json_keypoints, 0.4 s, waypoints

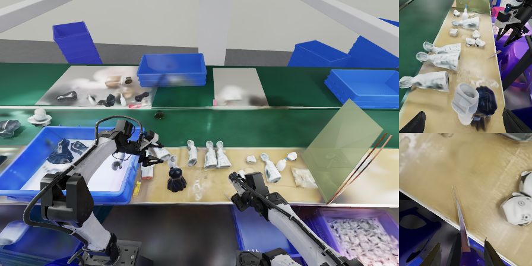R 249 -196 78, 39 30 -87, 61 -79 0, 43. L 364 158 219, 13 -89 -43, -98 -17 6, 81. Camera -48 -38 846, 66 4 -75, 7 -100 1
{"right": {"points": [203.1, -232.0, 182.7, 230.2, -171.2, 78.0, 268.5, -221.0, 77.9]}, "left": {"points": [348.6, 264.8, 270.7, 314.8, 149.0, 222.0, 413.7, 166.5, 215.7]}}

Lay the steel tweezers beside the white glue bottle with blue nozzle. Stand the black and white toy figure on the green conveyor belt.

{"right": {"points": [210.8, -224.2, 158.4, 241.5, -166.5, 54.1, 274.7, -210.4, 54.1]}, "left": {"points": [351.1, 250.7, 254.1, 317.8, 134.8, 205.5, 416.3, 152.5, 199.1]}}
